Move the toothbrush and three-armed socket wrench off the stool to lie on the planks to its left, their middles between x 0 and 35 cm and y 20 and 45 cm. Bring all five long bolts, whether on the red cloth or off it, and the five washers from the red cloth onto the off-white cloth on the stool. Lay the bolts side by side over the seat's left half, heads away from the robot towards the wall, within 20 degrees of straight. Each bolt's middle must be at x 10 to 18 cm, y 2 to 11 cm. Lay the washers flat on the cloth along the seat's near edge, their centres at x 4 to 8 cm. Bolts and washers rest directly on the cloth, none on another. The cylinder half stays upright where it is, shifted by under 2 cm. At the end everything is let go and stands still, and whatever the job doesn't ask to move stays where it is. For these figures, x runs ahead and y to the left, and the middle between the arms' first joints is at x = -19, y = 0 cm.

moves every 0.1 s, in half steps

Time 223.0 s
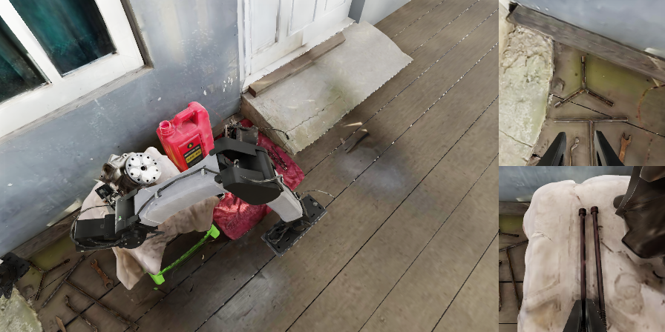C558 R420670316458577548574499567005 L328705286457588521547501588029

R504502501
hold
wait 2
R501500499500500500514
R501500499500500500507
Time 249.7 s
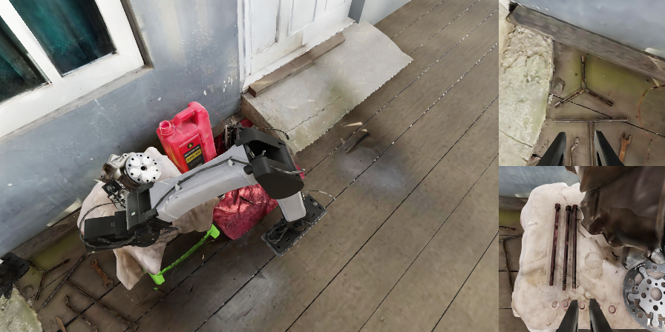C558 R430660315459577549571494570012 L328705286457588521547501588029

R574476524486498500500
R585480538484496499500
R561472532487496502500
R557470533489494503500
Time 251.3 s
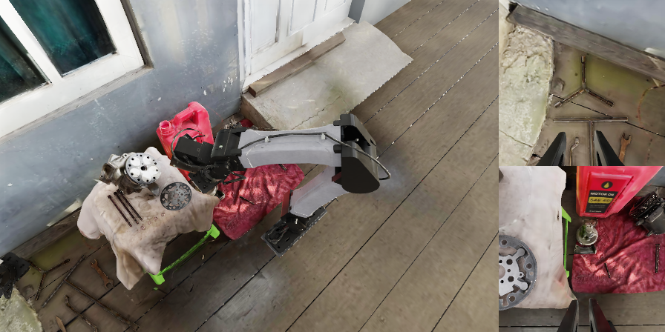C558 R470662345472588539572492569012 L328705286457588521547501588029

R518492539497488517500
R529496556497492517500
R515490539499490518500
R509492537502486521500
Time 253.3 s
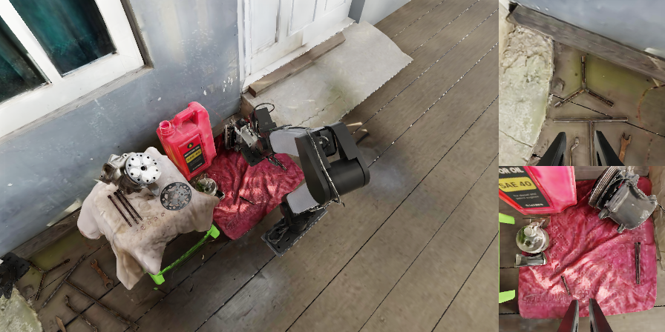C558 R500692382468587538577500564012 L328705286457588521547501588029

R488506567530488524500
R500522572529492522500
R492508560527490521500
R490502562531488522500
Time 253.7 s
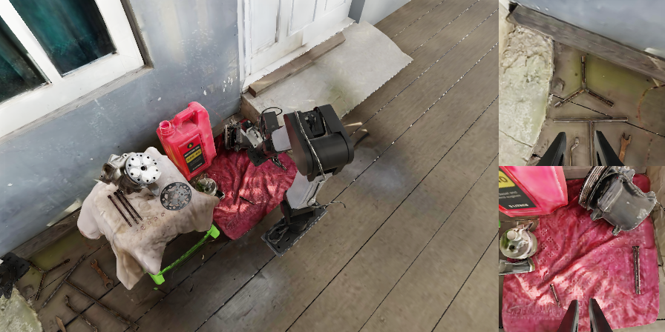C558 R504701387467586539578502562012 L328705286457588521547501588029

R491502572534488522500
R501518576531492522500
R497504561529490519500
R494496567534490519500
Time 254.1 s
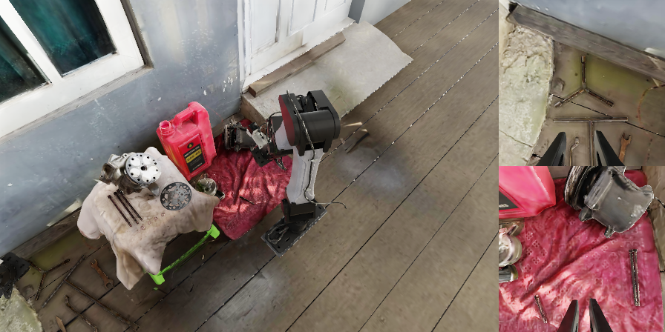C558 R508710394464583542579503561012 L328705286457588521547501588029

R494494578537490519500
R503512583534490519500
R498494576533490518500
R496484588538490518500
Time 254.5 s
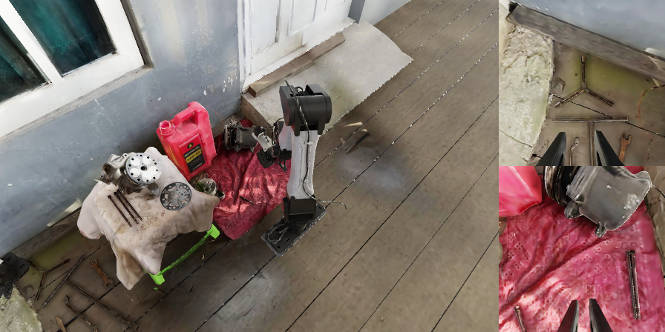C558 R512720399462581544580505560012 L328705286457588521547501588029

R497486592541490518500
R506508595537492516500
R502496575533490515500
R501494576534490514500
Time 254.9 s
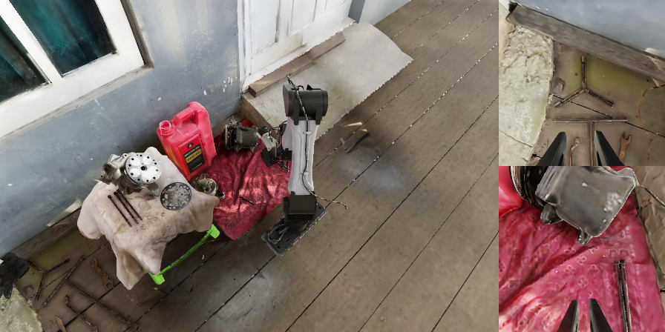C558 R515727406460578548581505559012 L328705287457588521547501588029

R501496579536490515500
R505512581533490515500
R504502565530490512500
R498492557528488511500
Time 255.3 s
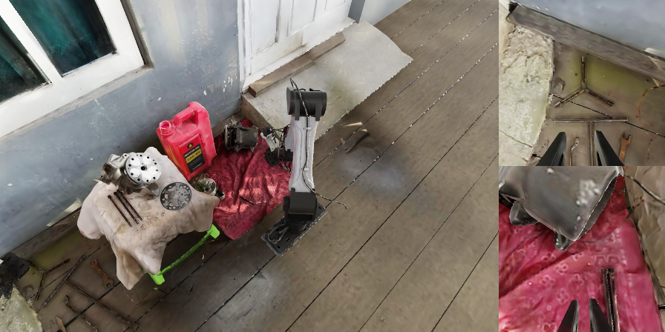C558 R518736413459575552581505558012 L328705287457588521547501588029

R494486552528488511500
R494492547527488510500
R495492540524488510500
R493486535523488508500
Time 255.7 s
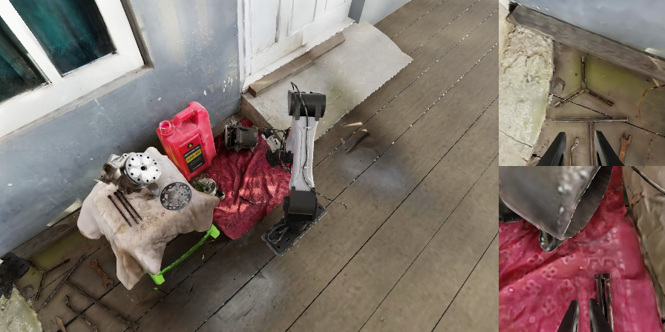C558 R520742415457573553581504559012 L328705287457588521547501588029

R492478537523488508500
R491474538523490508500
R491476535523490508500
R492478534521490510500
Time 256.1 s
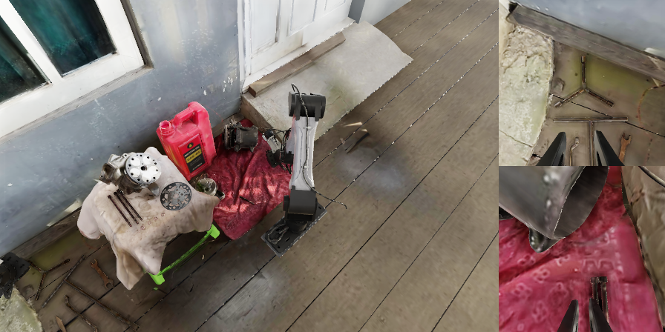C558 R520744417457573554580504560012 L328705287457588521547501588029

R492480531521490510500
R492472531521490510500
R489466528520490508500
R488462527520490508500
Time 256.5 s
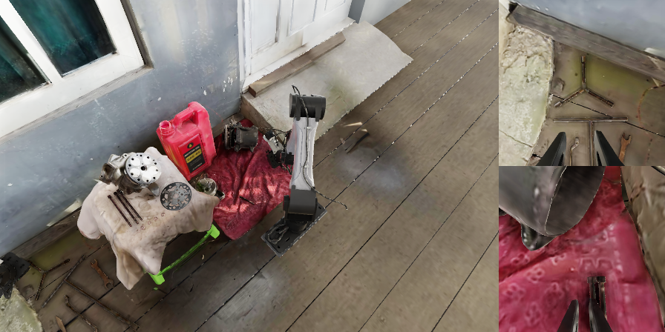C558 R521746417456572554580504560012 L328705287457588521547501588029

R488464527520490508500
R488464527520490508500
R488464527520490508500
R488464527520490508500
R489464526518490507500
R490468524517492505500
R490470521516494504500
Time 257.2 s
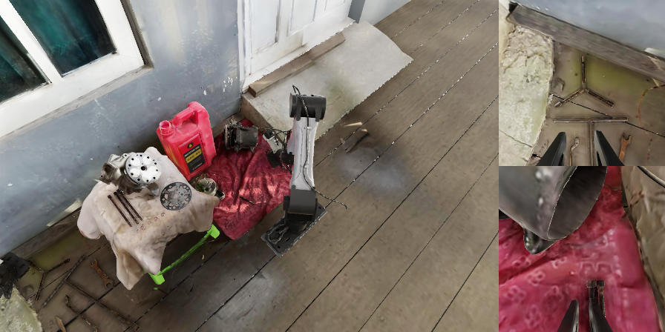C558 R520745418455571555579503561012 L328705287457588521547501588029

R490470521514494505500
R490470521514494505500
R490470519514494505500
R490472519514494505500
R490470519514494505500
R490472519514494505500
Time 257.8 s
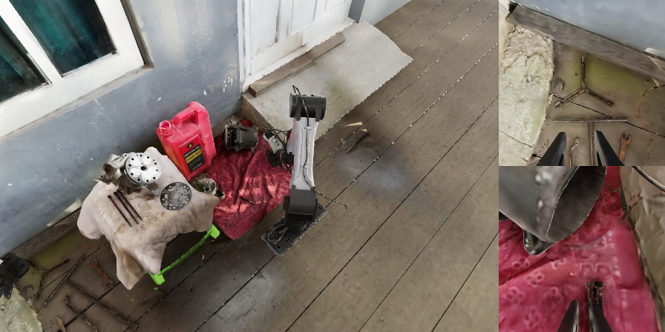C558 R520745418455570555579503561012 L328705287457588521547501588029

R490472519514494505500
R490472519514494505500
R490472519514494505500
R489472517513494507500
R490474516513494507500
R490474516511494505500
R490474516511494505500
R490474516511494505500
R490474516511494505500
R490474516511494505500
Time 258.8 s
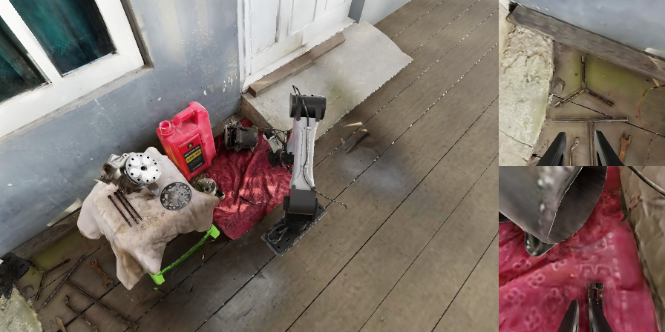C558 R520744419454569555579503562012 L328705287457588521547501588029

R492474517513494504500
R496478516511496503500
R497482514510498501500
R500484511507498501500
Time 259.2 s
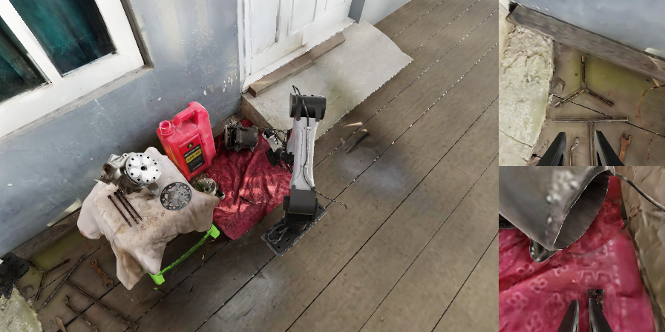C558 R519743420452567557578502563012 L328705287457588521547501588029

R500486508
R500488508
R502490507
R502490507
R502490507
R502490507
R502490507
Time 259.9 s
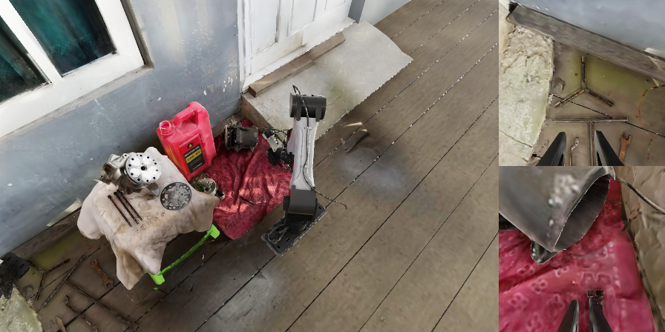C558 R519742420451566557577502563012 L328705287457588521547501588029

R502490507
R502490507
R500492506
R500492506
R500492506
R500492506
R500492506
R502498507
R504504510
R507510510
R509514508
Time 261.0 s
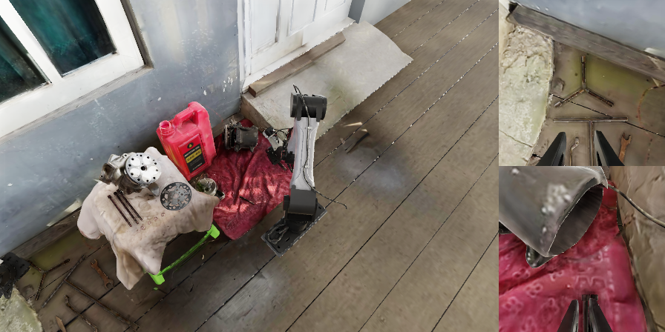C558 R520742422451565558577501564012 L328705287457588521547501588029

R504522501
R500530492
R497532486494500500500
R497532483492500500500
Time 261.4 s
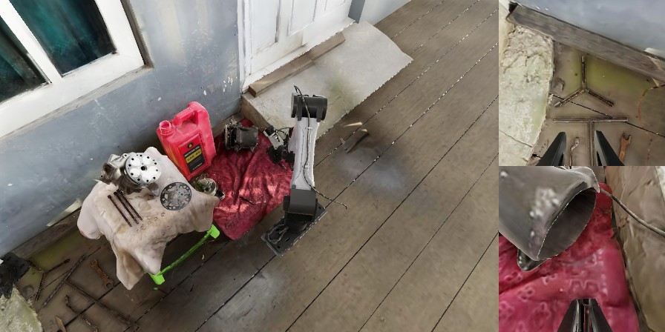C558 R520742423452564560577499563012 L328705287457588521547501588029

R497528483494500500500
R497524486494500500500
R498526484494500500500
R497526483493500502500
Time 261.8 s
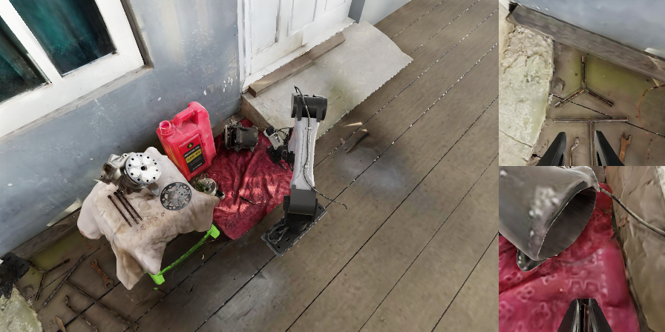C558 R520742424452564560577499563012 L328705287457588521547501588029

R497526483493500502500
R497526483492500500500
R498526484493500499500
R498526484493500499500
R498526484493500499500
R498526484493500502500
R498526484492500500500
R498522484493500502500
R498518487
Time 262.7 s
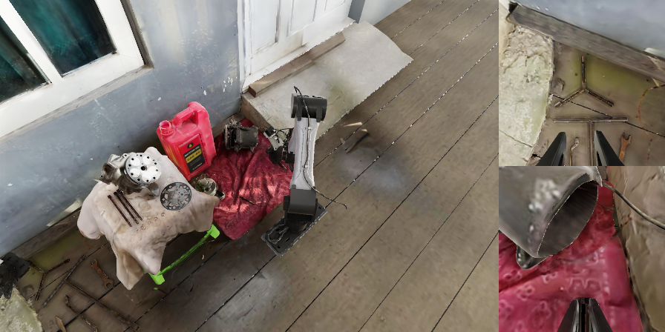C558 R520743423452564559577499564012 L328705287457588521547501588029

R498518487
R498518487
R498518487
R498518487
R497514489
R498508493
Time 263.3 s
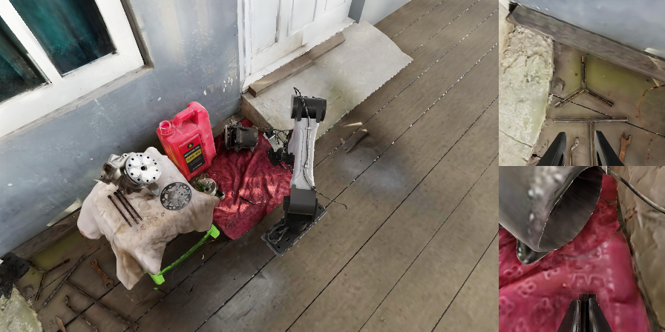C558 R520745422451565558577501564012 L328705287457588521547501588029

R500504497
R500502497
R500502497
R500504497
R499510496
R500516497
R499514496
R500508497
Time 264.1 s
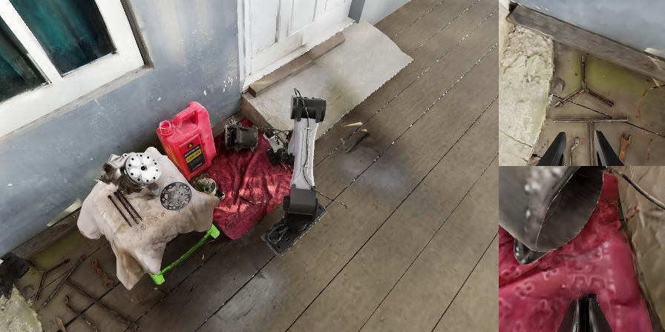C558 R520746422451564558577501564012 L328705287457588521547501588029

R500508494
R500508494
R500508494
R500508494
R500508494
R500508494
R500508494
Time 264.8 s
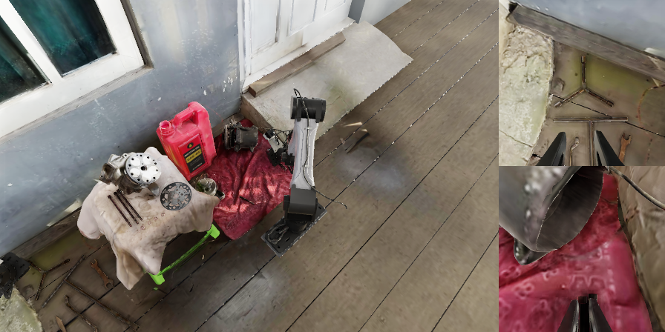C558 R520746422451564559577501564012 L328705287457588521547501588029

R500508494
R501508493
R501508493
R503506494
R503506494
R501506493
R501506493
R501508493
R501506493
R501506493
R501506493
R501506493
R501506493
R501506493
R501506493
R501506493
R501506493
R498506493
R497506492
R496506490
R496506487
R493506487
R491506486
R493506487
R493506487
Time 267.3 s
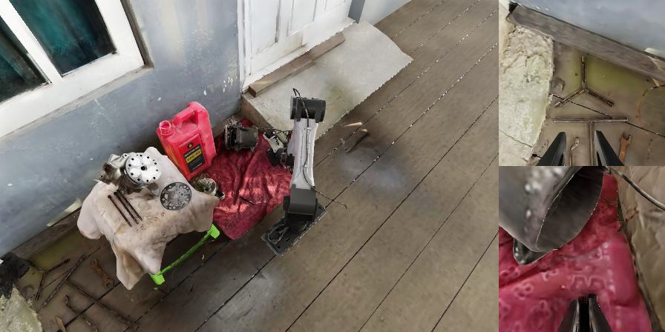C558 R520746422451564559577500564012 L328705287457588521547501588029

R493506487
R493506487
R493506487
R493506487
R493506487
R493506487
R494504492
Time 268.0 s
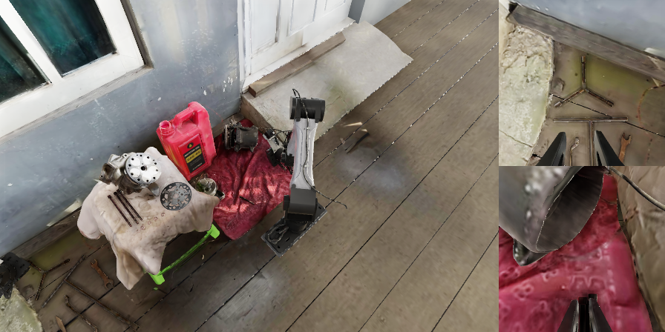C558 R520746422452564560577499563012 L328705287457588521547501588029

R494504492
R496504493
R496504493
R496504493
R496504493
R496504493
R496504493
R497494489494500500500
R496486485492500500500
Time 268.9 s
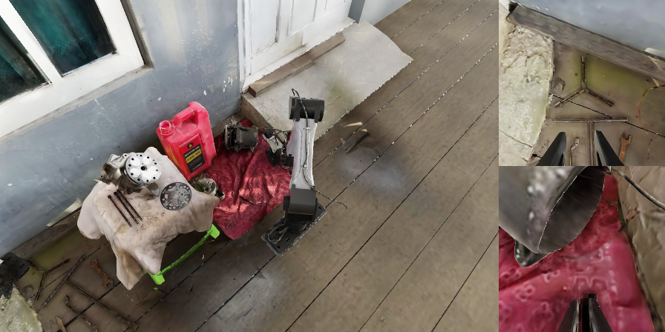C558 R519746422452564560578500563012 L328705287457588521547501588029

R498460484492500500500
R500436492
R510438496494502497500
R519440510501504493500
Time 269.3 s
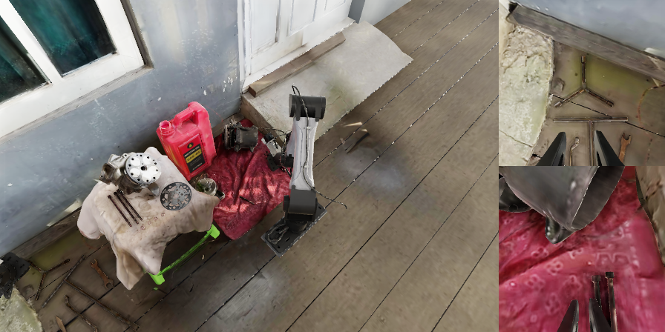C558 R519745413453572551578507562012 L328705287457588521547501588029

R533446512503506486500
R544452501497508480500
R551454496494508477500
R552456501495508476500
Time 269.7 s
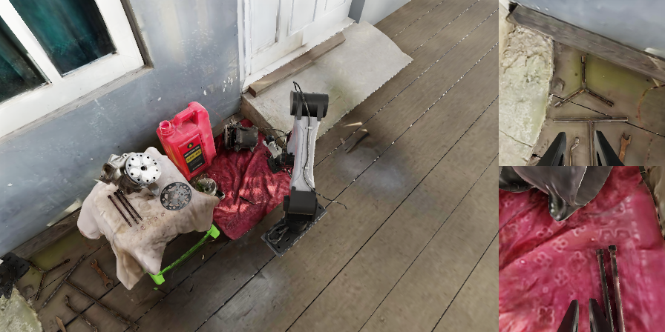C558 R522743406460580545581508558012 L328705287457588521547501588029

R552458503498506479500
R543462514503504483500
R537468519505500486500
R533470524508498489500
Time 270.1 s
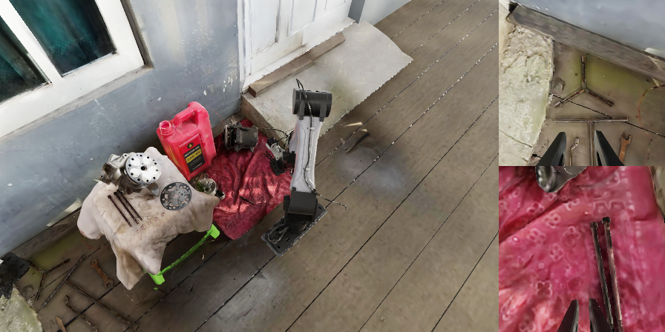C558 R526744402467586539583507555012 L328705287457588521547501588029

R533470526510498490500
R530468529511498491500
R529468531513498493500
R527468532513496493500
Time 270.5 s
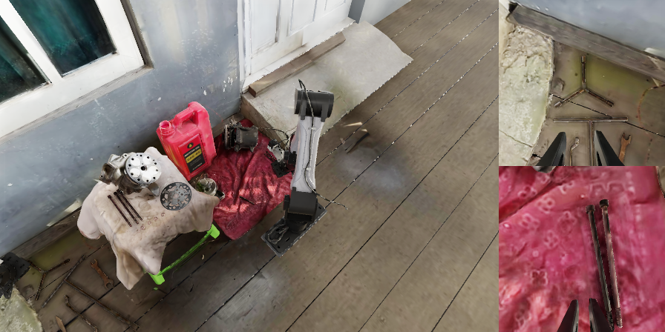C558 R528745399470588536584507554012 L328705287457588521547501588029

R529470531513496493500
R525470532513496493500
R520468536514496494500
R518466539515496496500
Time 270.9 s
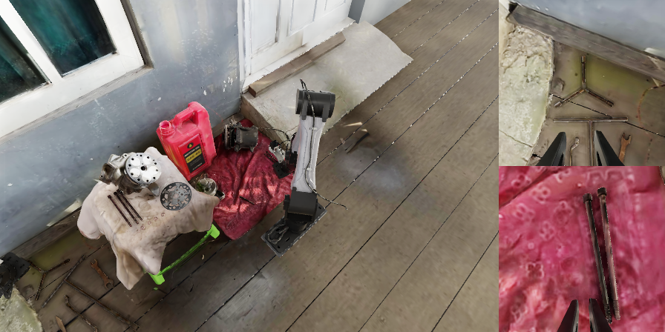C558 R530746398472590534584506554012 L328705287457588521547501588029

R516464541517496497500
R516464541517496497500
R516464541517496497500
R515464542517496497500
R515464542517498497500
R515464542517498497500
R515464542517498497500
R515464542517498497500
R515464542517496497500
R513466541517496497500
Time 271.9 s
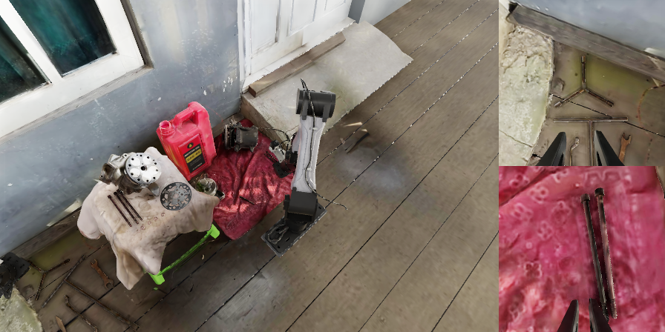C558 R531745398472590534584505554012 L328705287457588521547501588029

R510468538516496498500
R510468538516498498500
R510468538516498498500
R510468538516498498500
R510468538516498498500
R510468538516498498500
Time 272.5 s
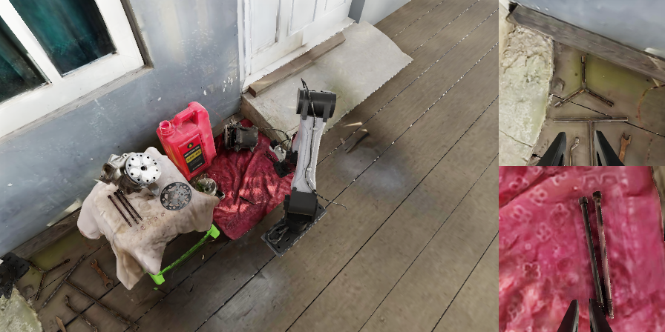C558 R531744399473589536584504554012 L328705287457588521547501588029

R509472534513498498500
R505482521508498500500
R500492511506498500500
R499496507
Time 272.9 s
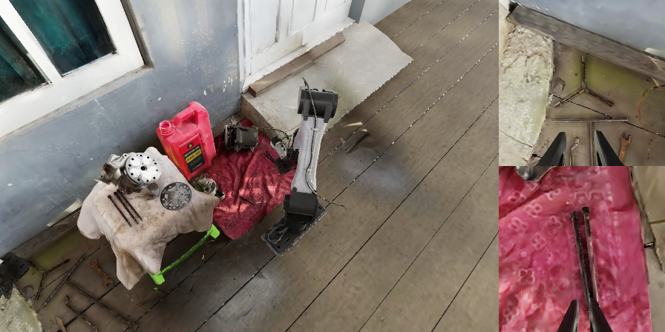C558 R532742402474588539584501554012 L328705287457588521547501588029

R499496507
R499496507
R499496507
R500502508
R502508510
R503514511
R503518511
R502522513
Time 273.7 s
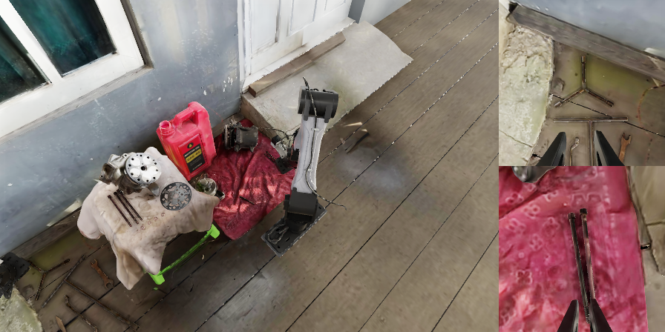C558 R533742403474588540584500554012 L328705287457588521547501588029

R499528507
R499528501
R497524500
R497518503
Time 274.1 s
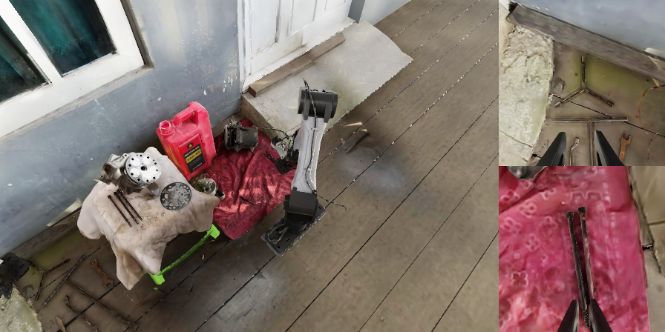C558 R533743403474588540584500555012 L328705287457588521547501588029

R499516504
R497516503
R497516503
R499518501
R497518503
R499518501
R499518501
R499518501
R499518501
R499518501
R497518500
R497514500
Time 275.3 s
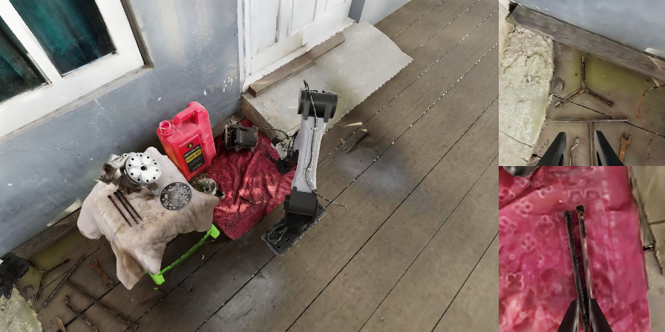C558 R533745403474588540584500554012 L328705287457588521547501588029

R497506500
R497502503
R497502503
R496502501
R496502501
R496502501
R496502501
R496502501
R496502501
R496502501
R497504500
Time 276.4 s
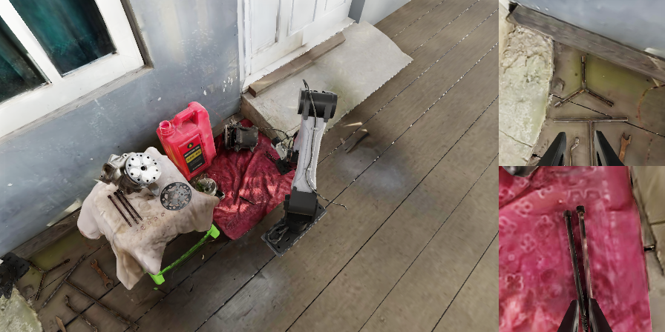C558 R533745403474588540584500555012 L328705287457588521547501588029

R497504500
hold
R499506499
R499512499
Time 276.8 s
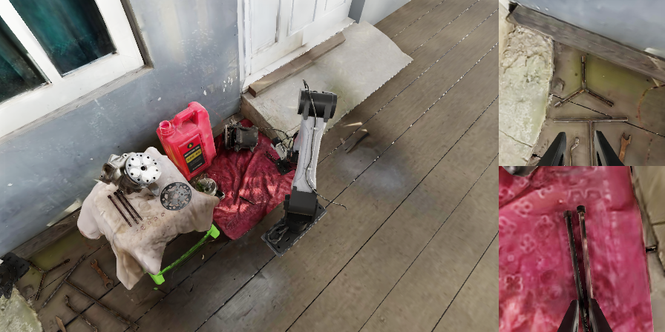C558 R533746403473587540584500555012 L328705287457588521547501588029

R499512499
R500506500
R500506497
R500506494
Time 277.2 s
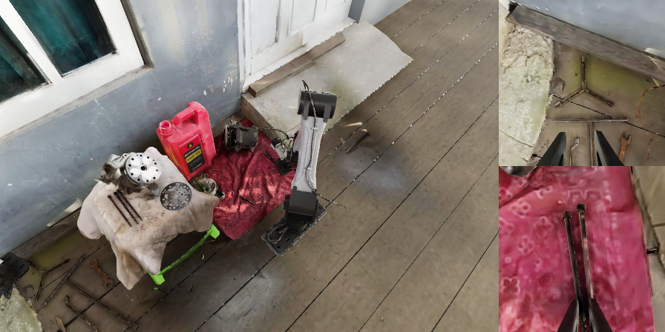C558 R533746404473587541584500555012 L328705287457588521547501588029

R500506494
R500506494
R500504494
R500504494
R500504494
R500504494
R500504494
R500504494
R501504493
R501504493
R501504493
R500504492
R500504492
R500504494
R501504493
R501504493
R500504492
R498504493
R500504492
R501504493
R501504493
R498504493
R498504490
R497504489
R496504487
R494504486
R493504485
R491504483
R491504483
R493504482
R493504482
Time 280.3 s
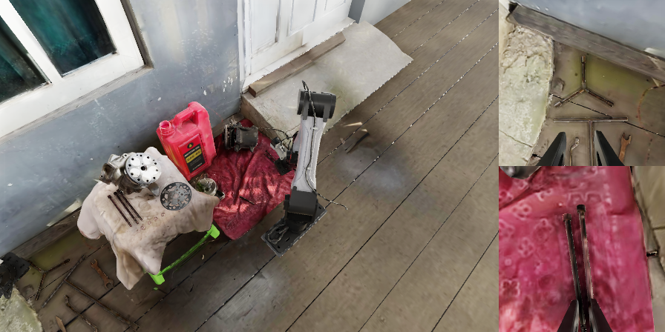C558 R532746404473586542583499555012 L328705287457588521547501588029

R494504480
R494504480
R494504480
R494504480
R494504480
R496504487
R498504490
